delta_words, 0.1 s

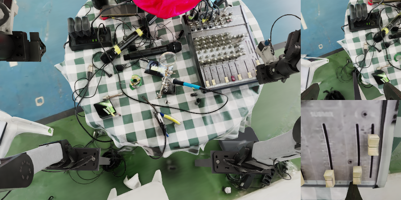R 419 741 319, -7 98 18, 98 3 22, 0. L -327 491 292, 1 89 46, 100 -1 0, 92. Camera 803, 0 96 29, 100 0 0

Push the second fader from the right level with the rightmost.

R right 1 up 11 away 23 tipaway 1 cw 1 tipright 1 L right 0
